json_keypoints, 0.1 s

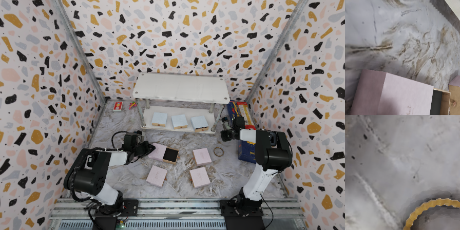R 426 -312 14, 52 12 -84, 26 -96 2, 8. L 308 148 49, 46 -67 -59, 5 -64 76, 4. Camera -117 52 870, 64 -2 -77, -1 -100 2
{"right": {"points": [363.2, -326.6, 115.3, 422.5, -298.3, 14.0, 429.8, -325.1, 14.5]}, "left": {"points": [253.3, 227.9, 120.2, 308.7, 140.2, 58.7, 307.5, 155.9, 40.1]}}

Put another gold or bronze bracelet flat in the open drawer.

{"right": {"points": [352.4, -327.3, 101.9, 404.6, -304.5, -4.2, 409.7, -323.8, -4.0]}, "left": {"points": [242.8, 230.2, 105.9, 294.1, 147.1, 35.1, 290.7, 163.8, 17.3]}}
